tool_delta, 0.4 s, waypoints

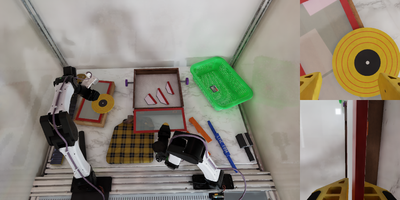R 78 918 398, 18 6 98, 1 100 -6, 5. L -340 839 562, 31 87 37, 83 -6 -55, 60. Camera 986, -1 85 52, 100 1 0

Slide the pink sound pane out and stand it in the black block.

R501500500500500500495 L500500500500500500501
